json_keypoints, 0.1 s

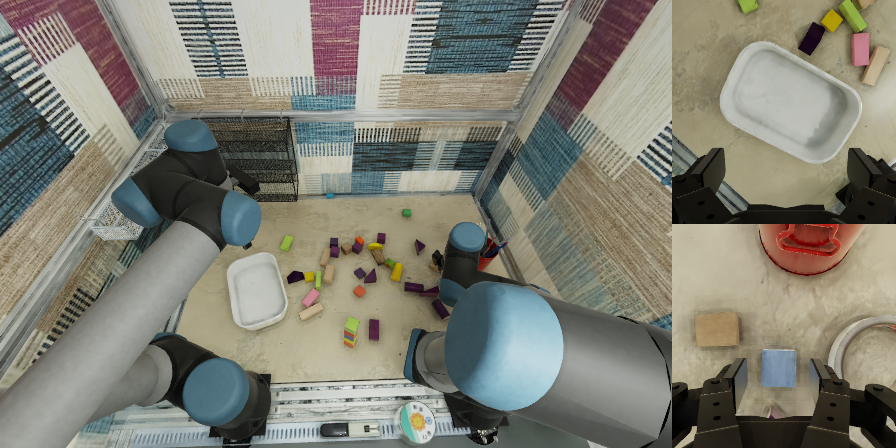R 327 -317 66, 18 -20 -96, -75 -67 0, 44. L 322 298 307, -1 -1 -100, -68 -74 1, 85. Camera -114 59 877, 63 -2 -77, -3 -100 0
{"right": {"points": [305.8, -293.4, 182.1, 350.6, -295.9, 66.4, 303.2, -338.3, 66.4]}, "left": {"points": [322.8, 299.1, 427.3, 286.7, 259.6, 307.7, 357.6, 337.0, 306.8]}}

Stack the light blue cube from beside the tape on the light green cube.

{"right": {"points": [305.6, -293.3, 177.4, 350.5, -295.8, 61.7, 303.0, -338.3, 61.7]}, "left": {"points": [322.8, 299.1, 427.2, 286.6, 259.6, 307.7, 357.6, 337.0, 306.8]}}
